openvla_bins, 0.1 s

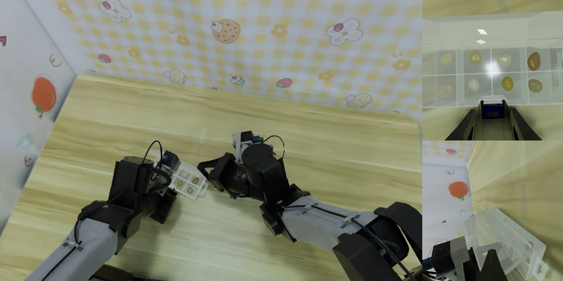R -20 61 686, -78 -20 60, 42 55 72, 0. L -110 128 727, 27 -2 96, 88 42 -24, 41. Camera 723, -5 -41 -91

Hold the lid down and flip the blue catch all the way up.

123 132 130 126 131 127 0 128 128 127 128 128 127 98
